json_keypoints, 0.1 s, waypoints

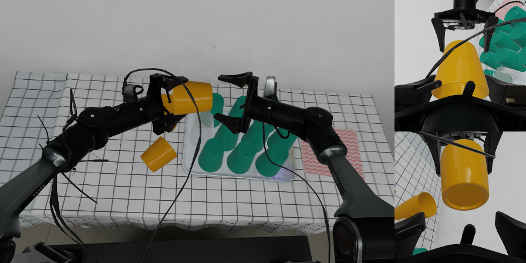R 387 -79 284, 40 88 -24, 50 2 87, 99. L 370 23 298, 60 -75 -29, -48 -5 -87, 82. Camera 5 10 838, 45 -5 -89, 4 -100 8
{"right": {"points": [339.5, -184.9, 313.0, 357.3, -79.7, 231.9, 416.8, -77.8, 335.3]}, "left": {"points": [298.8, 112.2, 333.0, 345.8, 20.2, 253.5, 395.0, 24.8, 342.5]}}

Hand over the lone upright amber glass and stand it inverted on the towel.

{"right": {"points": [339.6, -184.9, 313.1, 357.5, -80.0, 231.5, 416.6, -77.5, 335.7]}, "left": {"points": [301.8, 112.2, 326.0, 358.9, 23.1, 261.8, 388.2, 24.3, 314.8]}}
